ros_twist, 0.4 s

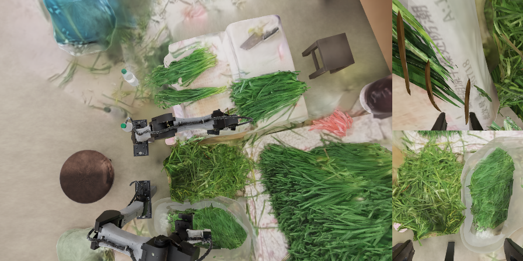R 278 -225 580, 45 -1 -89, -1 -100 0, 93. L 417 208 331, -1 0 -100, -20 -98 0, 25. Camera 305 109 1439, 2 7 -100, 100 -7 1

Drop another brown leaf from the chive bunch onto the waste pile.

right_twist: {linear: {x: 0.000, y: 0.000, z: 0.000}, angular: {x: 0.00, y: 0.00, z: 0.00}}
right_gripper: {position: 0.093}
left_twist: {linear: {x: -0.019, y: -0.011, z: -0.018}, angular: {x: 0.00, y: 0.00, z: 0.01}}
left_gripper: {position: 0.026}
